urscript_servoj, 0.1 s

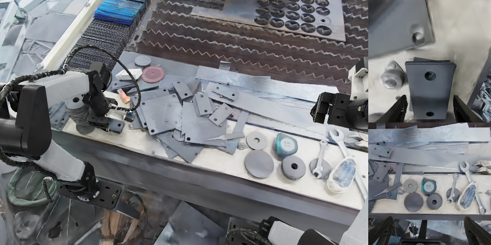R joints -13 78 98 -83 -7 -12, 280 -324 304, 46 1 -89, 1 -100 0, 93. L joints 8 90 49 -49 0 94, 241 316 28, -1 0 -100, -100 -8 1, 62. Camera -60 -54 753, 45 13 -88, 27 -96 0
servoj([-0.2274, 1.3607, 1.7088, -1.4562, -0.1144, -0.2076]) # right
rq_move(0) # right
servoj([0.1429, 1.5705, 0.8577, -0.8632, -0.0030, 1.6426]) # left
rq_move(86) # left

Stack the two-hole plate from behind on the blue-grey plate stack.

servoj([0.1065, 1.5588, 0.9837, -1.0119, -0.0041, 1.5081]) # left
rq_move(87) # left
